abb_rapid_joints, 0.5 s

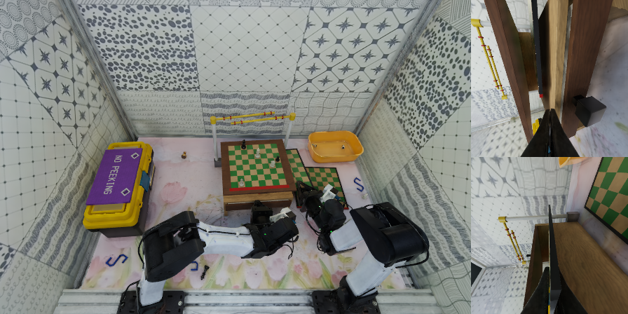R joints 13 99 14 80 -6 91, 373 -202 132, 94 31 -9, -10 0 -100, 6. L joints -70 111 65 -3 -67 46, 291 -37 134, 94 6 -34, -34 1 -94, 0. Camera -99 49 879, 63 -1 -78, 0 -100 1
T_ROB_R: MoveAbsJ [12.7,98.9,14.5,80.5,-5.5,91.0], vmax, fine, tool0;
T_ROB_R: g_MoveTo 5.9;
T_ROB_L: MoveAbsJ [-70.5,110.6,64.9,-2.7,-66.7,46.5], vmax, fine, tool0;
T_ROB_L: g_MoveTo 0.0;

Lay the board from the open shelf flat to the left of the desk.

T_ROB_R: MoveAbsJ [12.7,99.3,14.7,78.0,-5.5,90.9], vmax, fine, tool0;
T_ROB_R: g_MoveTo 0.0;
T_ROB_L: MoveAbsJ [-71.5,107.8,65.2,-6.5,-67.9,43.7], vmax, fine, tool0;
